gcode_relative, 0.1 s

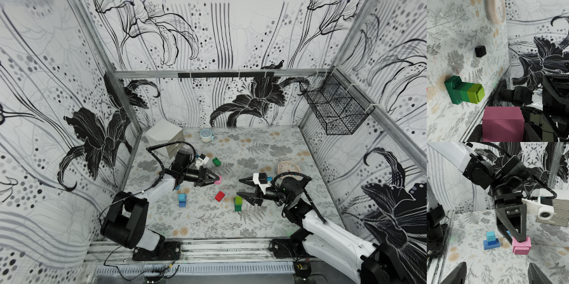R 186 -60 238, 25 97 -5, 97 -25 -5, 59. L 255 45 174, -4 -94 -34, -9 -34 94, 31. Camera -119 54 906, 64 0 -77, -2 -100 -1

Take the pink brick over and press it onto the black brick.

T1 G91 G1 X1.0 Y-0.3 Z-1.7 A-0.1 B0.2 C-0.1 S60.4
T2 G91 G1 X-6.9 Y-2.4 Z5.7 A-2.2 B1.3 C0.8 S0.0
